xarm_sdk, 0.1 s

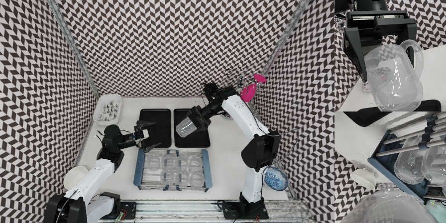R 332 -54 236, -15 70 -70, -67 -59 -45, 73. L 258 105 278, 29 -96 0, -87 -26 -43, 91. Camera -112 52 887, 63 0 -78, 0 -100 0
right.set_servo_cartesian([331.7, -53.9, 235.7, -147.5, 33.7, -29.2])
right.set_gripper_position(683)
left.set_servo_cartesian([258.4, 104.6, 278.4, -89.8, -64.8, -163.2])
left.set_gripper_position(844)

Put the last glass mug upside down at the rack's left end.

right.set_servo_cartesian([311.5, -38.6, 273.4, -143.1, 48.5, -32.6])
right.set_gripper_position(296)
left.set_servo_cartesian([253.4, 102.7, 299.2, -79.2, -58.5, -177.1])
left.set_gripper_position(850)
